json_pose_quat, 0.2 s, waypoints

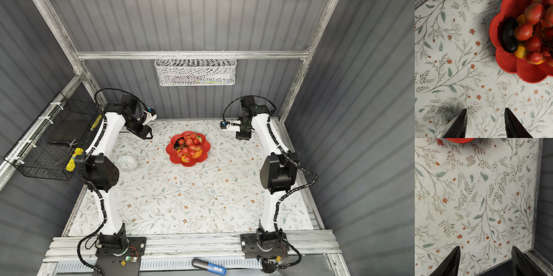R 462 -238 192, 36 11 -93, 93 -14 34, 58. L 464 231 193, 26 -24 -94, -58 -81 5, 40. Camera -129 -63 893, 63 -1 -78, -2 -100 -1
{"right": {"position": [0.462, -0.238, 0.192], "rotation": [0.077, 0.734, 0.652, 0.175], "gripper": 0.058}, "left": {"position": [0.464, 0.231, 0.193], "rotation": [0.078, 0.939, -0.295, 0.160], "gripper": 0.040}}

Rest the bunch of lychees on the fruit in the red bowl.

{"done": true}
